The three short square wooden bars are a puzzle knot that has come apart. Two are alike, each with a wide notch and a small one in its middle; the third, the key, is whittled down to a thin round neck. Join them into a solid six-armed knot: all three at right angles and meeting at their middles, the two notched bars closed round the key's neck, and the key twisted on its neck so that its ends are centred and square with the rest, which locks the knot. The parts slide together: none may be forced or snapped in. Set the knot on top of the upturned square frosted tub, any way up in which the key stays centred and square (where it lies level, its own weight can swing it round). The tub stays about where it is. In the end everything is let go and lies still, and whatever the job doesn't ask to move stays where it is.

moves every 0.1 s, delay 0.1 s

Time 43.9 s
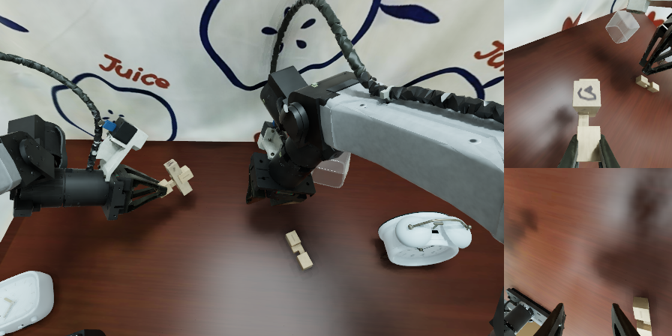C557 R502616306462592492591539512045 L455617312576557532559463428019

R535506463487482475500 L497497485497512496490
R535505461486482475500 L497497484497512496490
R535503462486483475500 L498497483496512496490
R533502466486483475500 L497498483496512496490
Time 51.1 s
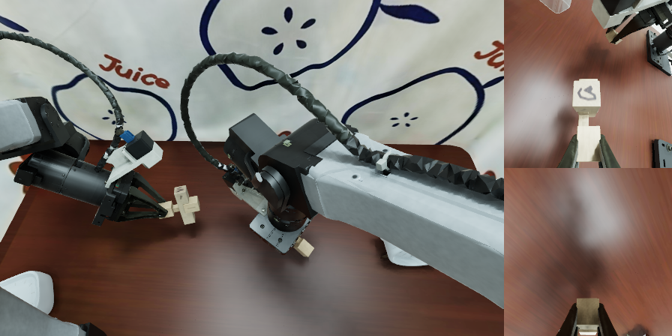C557 R511618293499599510561492579019 L458617303583555491518459411019

R480478518525478513490 L504499499
R480476518525478513490 L503499499
R479475518525478513490 L503499500
R477474518525478514490 L502499500
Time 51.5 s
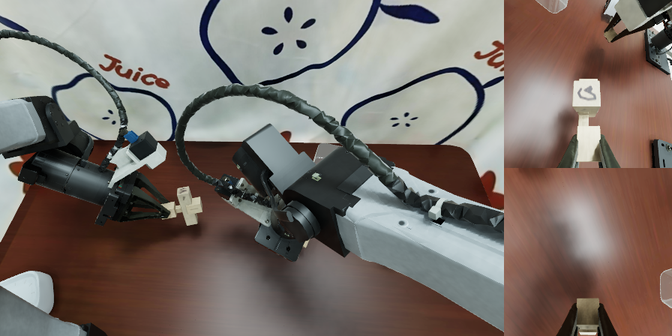C557 R509617294487596525545483588019 L460617302583555490516459410019

R476473517526478514490 L502499500
R475472516525477515490
R474471515525477516490
R474469516526477516490
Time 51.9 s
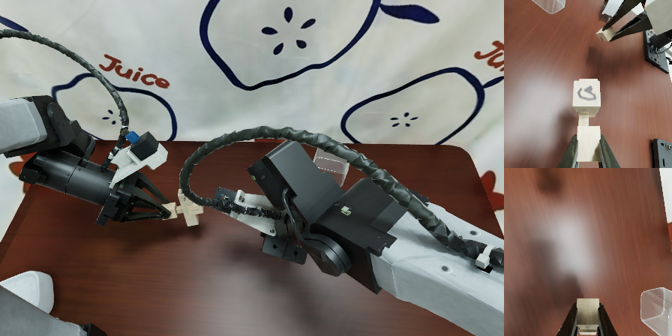C557 R507615295472588539527468591019 L460616302583555489515460410019

R474468515526477516490
R475466516526477517490
R475463516526477517490
R475462515527476517490
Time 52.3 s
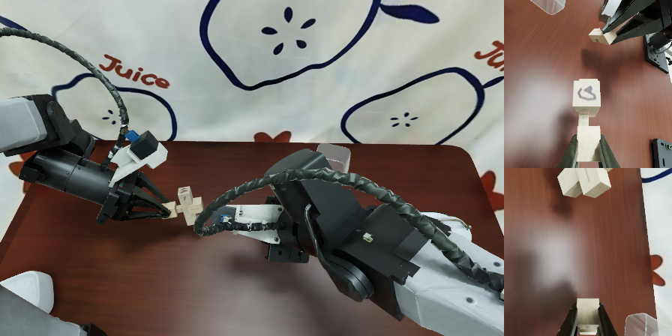C557 R504614296456578544511456589019 L460616302583555489514460410019

R475461513527476517490
R475461511528475517490
R476460510528475518490
R476458509528475518490
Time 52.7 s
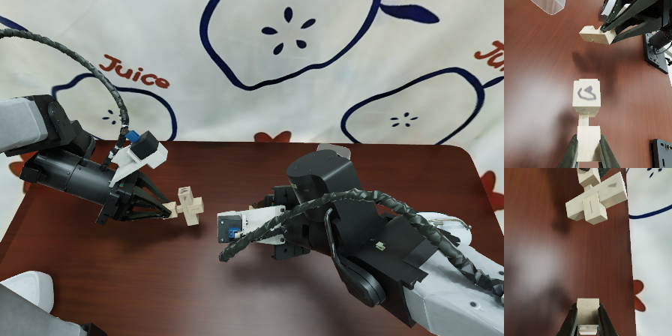C557 R501612299440566545499443582019 L460616302583555488514459410019

R476458508528475517490
R477460507528475517490
R479464505527475516490
R480465503527475516490
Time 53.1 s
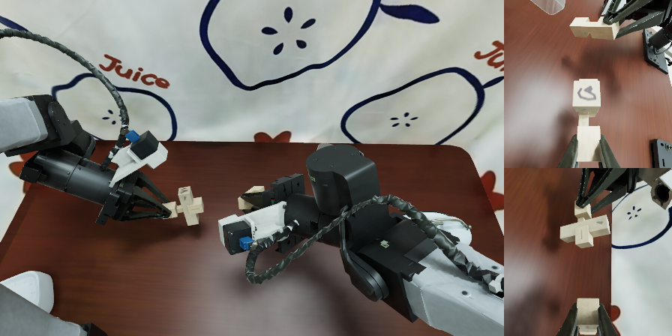C557 R498608301425551542491430571019 L460616302583555489514459410019

R481463502528475516490
R481462501529475516490
R483463500529475515490
R484463499529475515490
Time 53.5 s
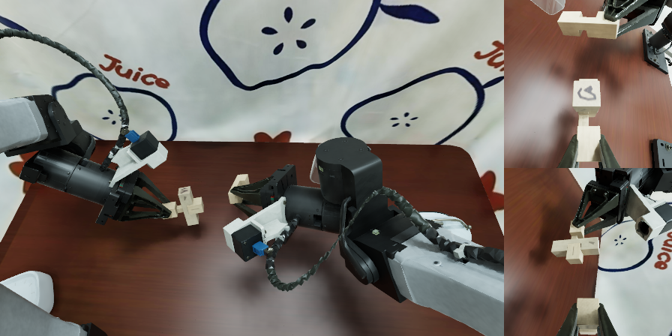C557 R494606304413537533487418556019 L460616302583555489514459410019

R485463499529475515490
R484462500530475516490
R483465500525481513490
R484470498520487510490
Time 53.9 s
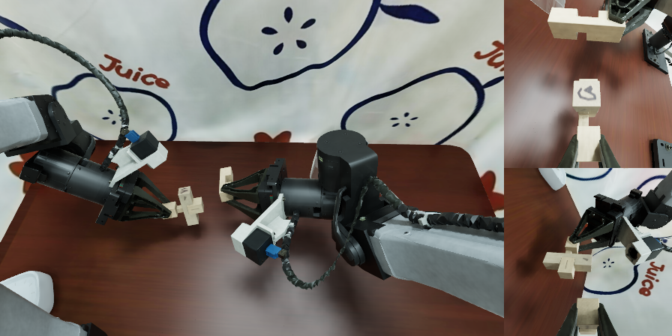C557 R490604305405523518485409539019 L460616302583555489514459410019

R487473498515492508490
R490476499512495507490
R490481500510496506490
R490484500509497505490
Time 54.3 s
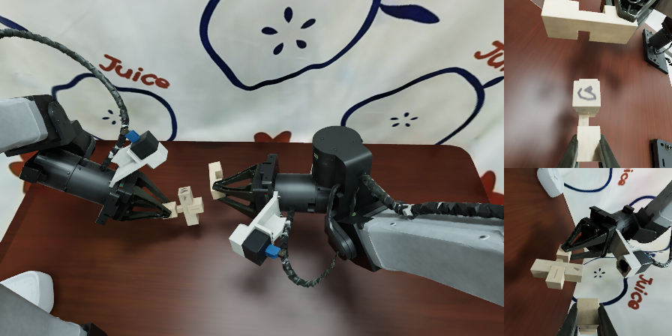C557 R487602305402517512487405529019 L460616302583555489514459410019

R489485501508498505490
R488485502508498504490
R491484504508499504490
R494483505507500504490
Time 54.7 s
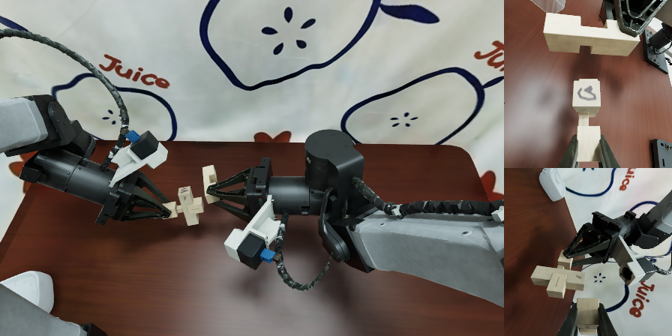C557 R484603304402516510487405527019 L460616302583555489514459410019

R497483505507501504490
R497483505507501504490
R497483505507500504490
R497483504507500504490
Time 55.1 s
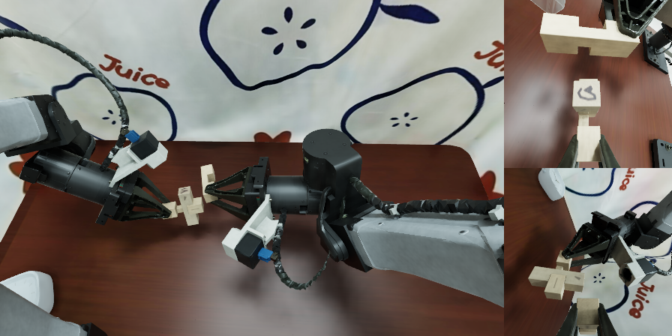C557 R484602304402516510487404527019 L460616302583555489514459410019

R497485504506500504490
R498488502504500503490
R499492501502500502490
R500496501
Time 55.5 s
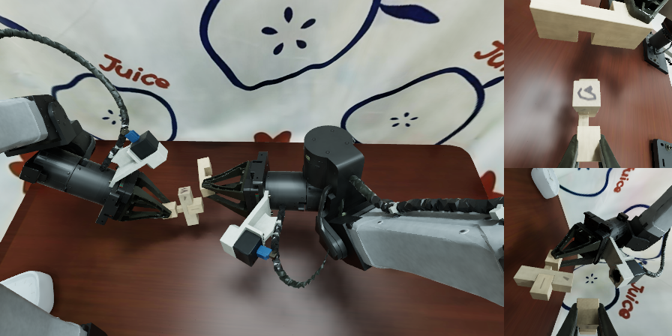C557 R483599305401513511490403522019 L460616302583555489514459410019

R500498500
hold
hold
hold
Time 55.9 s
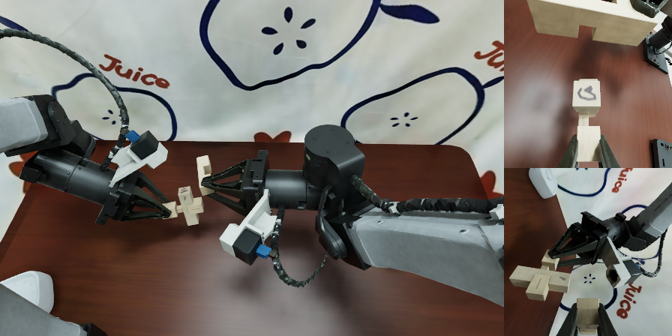C557 R483599305401512511491403521019 L460616302583555489514459410019

R497499499
R495500498501501500490
R492499498
R492500498502502500490
R491500499502503500490
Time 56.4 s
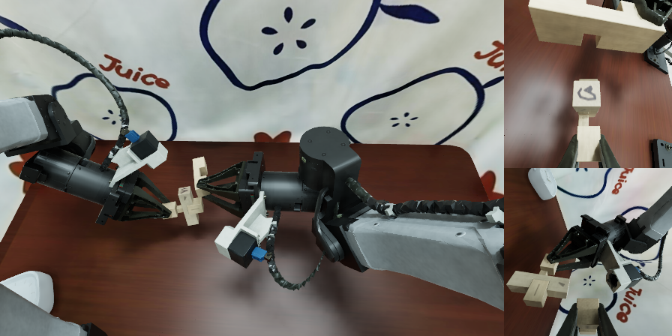C557 R481598304401512511491403521019 L460616302583555489514459410019

R490501500502503500490
R488502500
R486503500
R485505501
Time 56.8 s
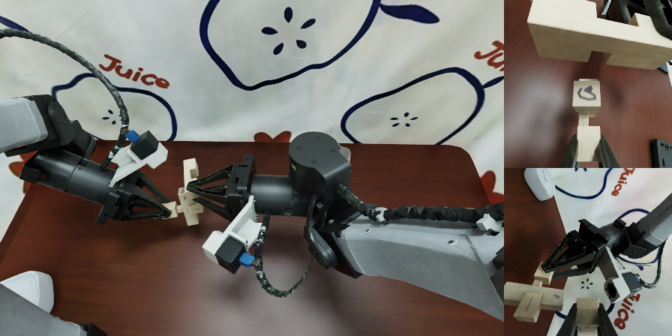C557 R477597303401511512491402519019 L460616302583555489514459410019

R484507502
R486509502
R487509502
R490510502
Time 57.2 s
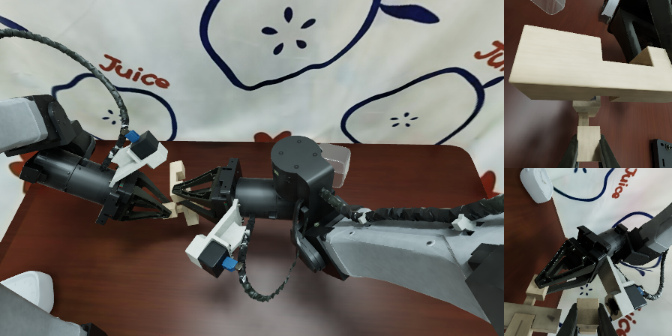C557 R472598302401511512491402518019 L460616302583555489514459410019

R492511502
R495512502
R497512501
R498512500
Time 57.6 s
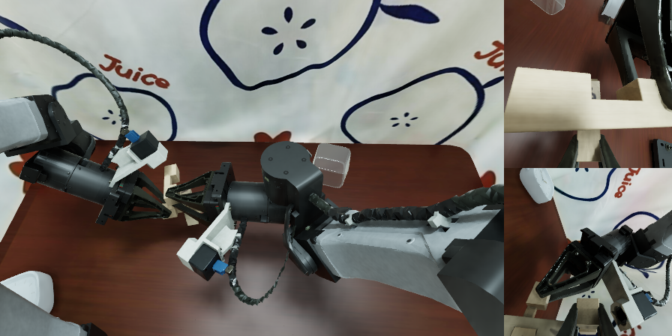C557 R470600301401511512491402519019 L460616302583555489514459410019

R500513498
R501513498
R502513498
R502513498498501498490
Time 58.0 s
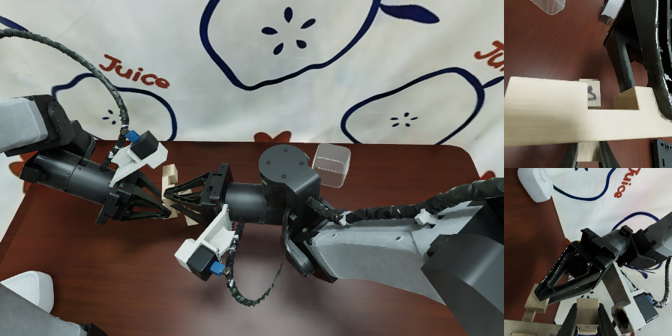C557 R469600301401510513493402517019 L460616302583555489514459410019

R502514498497501498490
R502514498497501498490
R503514498497501498490
R502512498497501498490
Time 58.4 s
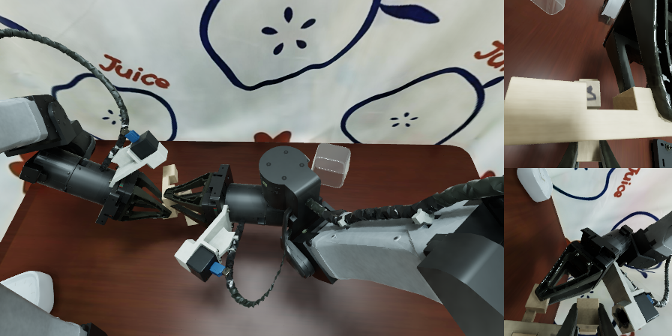C557 R469601301401510513492402518019 L460616302583555489514459410019

R501506499
hold
hold
hold
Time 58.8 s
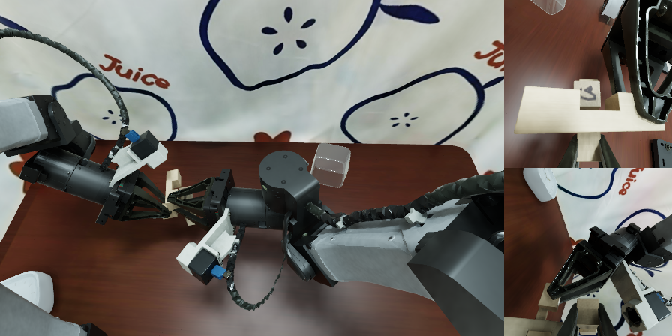C557 R469603301402512514491402520019 L460616302583555489514459410019

R501502500
R501502500499500499490
R501502502
R500502503
R500503504
R500503505
R500502506
R500503506
R500503506494501498490
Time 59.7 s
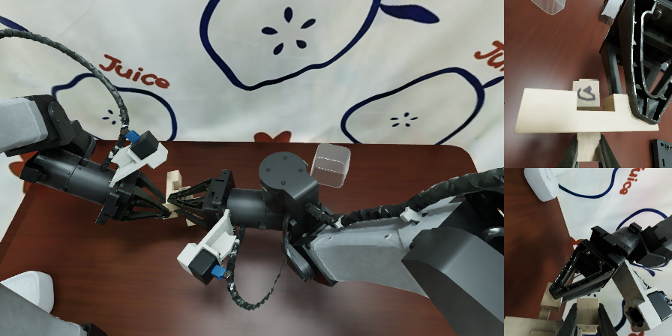C557 R469604301402512514491402520019 L460616302583555488514459410019

R500503506488501497490
R501502505483501496490
R502502504479501495490
R504503501482500496490 L501498498
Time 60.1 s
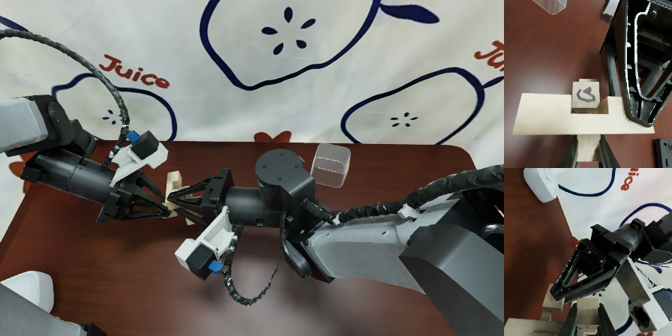C557 R469605302402514514490404528019 L460617303583555489515460409019

R505504498487500497490 L501498498
R507504498491499498490 L501498498
R507503498494500498490 L501498498
R508503498495500499490 L501498498
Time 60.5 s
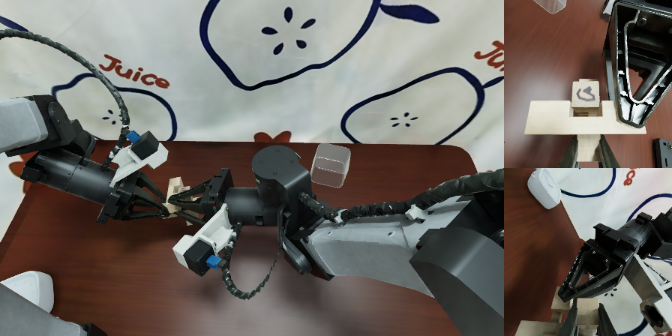C557 R469606301402518511488409539019 L460617303582555489515460410019

R507503498496500499490 L501498498
R506502499
R505501499
R505501500
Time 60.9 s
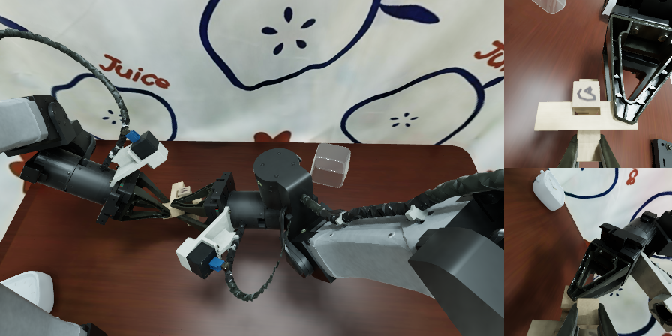C557 R470608300402519511487410541019 L460616302583555488515459410019

R505501500
R504501501
R504501501
R504502501
R504501501
R504502501
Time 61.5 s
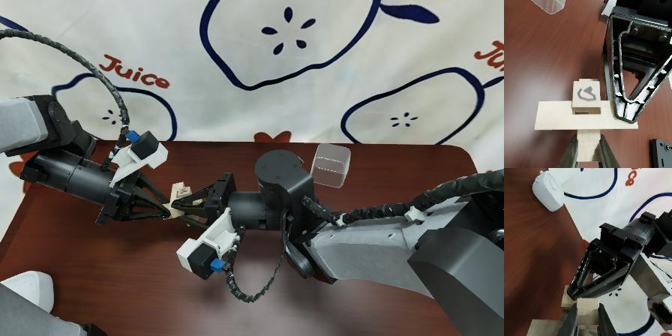C557 R470608300402518511487410541019 L460616302583555488515459410019

R503502500
R503501500
hold
R500497502
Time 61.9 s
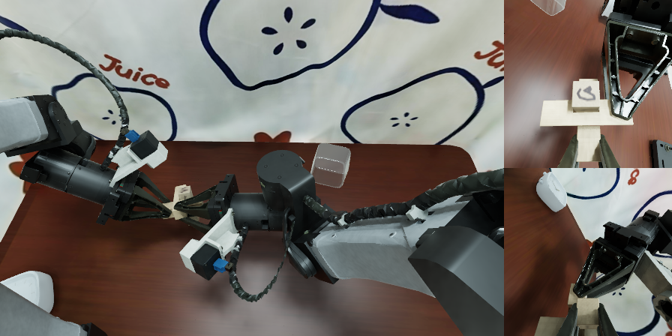C557 R471609299402520510486411543019 L460616302583554489515459410019

R500496502
R500496502
R500496502
R500496502
R499496502
R499496501
R499497501
R499497501
R499497501
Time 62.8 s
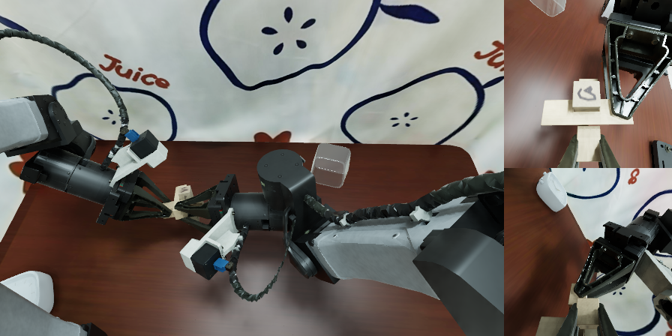C557 R471609299403520510486411543019 L460616302583554489515459410019

R499497501
R499498501 L499502499
R499498501 L499502499
R499498501 L499502500
R499498501
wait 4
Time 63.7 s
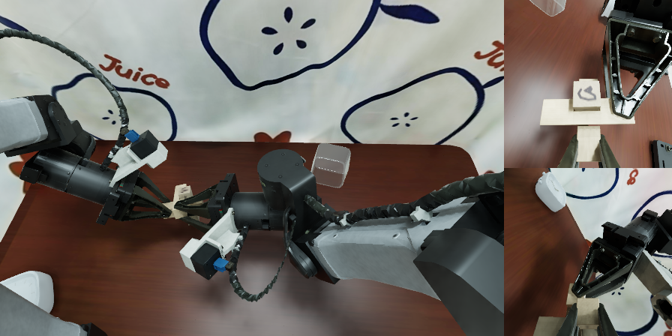C557 R471608299402520510486411543019 L460616302583554489515459410019

hold
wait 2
R499500499
R499501498501500501490
R499501497
